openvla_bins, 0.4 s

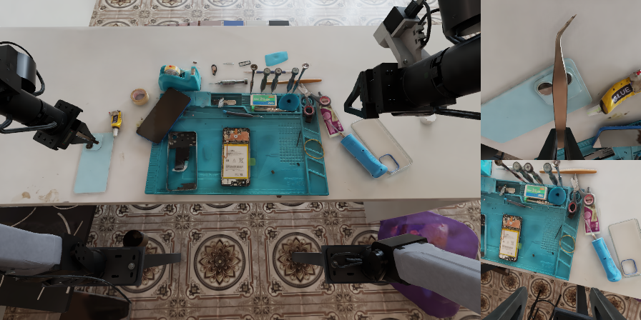R 216 -95 406, -20 3 98, 98 -7 20, 65. L -376 -53 590, 19 30 94, 42 -89 19, 9. Camera 585, 1 -36 -93

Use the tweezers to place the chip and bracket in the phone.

104 134 137 123 118 126 156 163 136 122 142 149 140 8
